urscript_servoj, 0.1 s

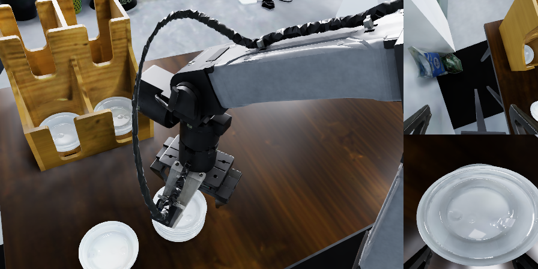R joints 45 103 68 -57 1 -97, 220 -95 49, -1 -3 -100, 62 79 -3, 93. L joints 14 77 99 -83 5 12, 278 361 313, 49 3 -87, 1 -100 -3, 93. Camera -83 7 554, 63 -21 -75, -21 -97 10
servoj([0.7807, 1.7935, 1.1932, -0.9991, 0.0100, -1.6962]) # right
rq_move(0) # right
servoj([0.2406, 1.3457, 1.7198, -1.4451, 0.0883, 0.2137]) # left
rq_move(0) # left

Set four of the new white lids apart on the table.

servoj([0.8245, 1.7998, 1.1754, -0.9551, 0.0036, -1.6453]) # right
